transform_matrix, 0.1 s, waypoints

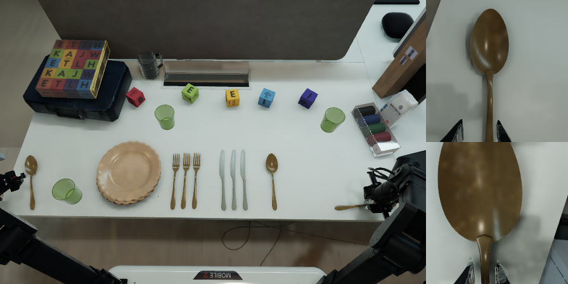R 283 -495 18, 1 -1 -100, -99 -11 -1, 15. L 307 670 67, 49 -1 -87, 29 -94 18, 24. Camera -2 4 958, 47 2 -88, 3 -100 -1
right matrix: 0.108 -0.994 0.006 0.283 -0.994 -0.108 -0.010 -0.495 0.010 -0.005 -1.000 0.018; gripper: 0.015
left matrix: 0.818 0.295 0.493 0.307 0.343 -0.939 -0.008 0.670 0.461 0.176 -0.870 0.067; gripper: 0.024

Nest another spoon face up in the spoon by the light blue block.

right matrix: 0.114 -0.993 0.007 0.282 -0.993 -0.114 -0.011 -0.496 0.012 -0.006 -1.000 0.017; gripper: 0.000
left matrix: 0.817 0.295 0.495 0.307 0.343 -0.939 -0.007 0.670 0.463 0.175 -0.869 0.067
